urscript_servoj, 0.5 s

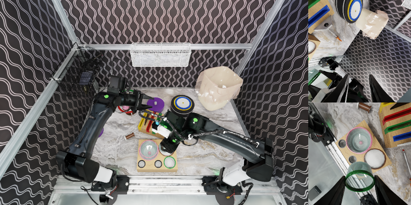R joints 64 89 90 -72 -7 8, 138 6 216, 5 36 -93, 83 -54 -17, 54. L joints -15 83 90 -51 53 -85, 303 82 341, 22 -87 -43, 60 -23 77, 38. Camera -130 56 870, 63 1 -77, 1 -100 -1
servoj([1.1121, 1.5532, 1.5774, -1.2546, -0.1188, 0.1418]) # right
rq_move(104) # right
servoj([-0.2568, 1.4483, 1.5724, -0.8825, 0.9196, -1.4814]) # left
rq_move(148) # left

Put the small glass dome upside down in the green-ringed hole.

servoj([1.2451, 1.6899, 1.5940, -1.4747, -0.0030, 0.1791]) # right
rq_move(216) # right
rq_move(146) # left
